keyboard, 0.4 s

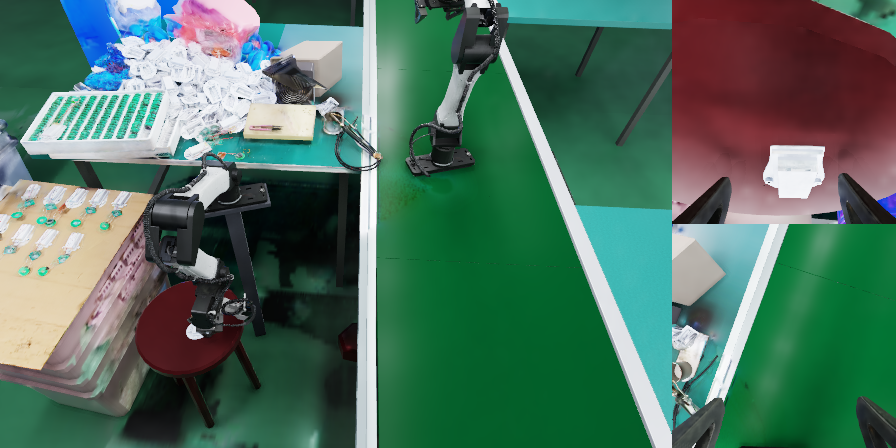R 288 556 1281, -15 88 46, 96 1 28, 94. L -343 1121 610, -28 96 -2, 17 3 -98, 75. Camera 867, 1 75 66, 100 -2 0

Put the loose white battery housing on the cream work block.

L> f11 s1 x1
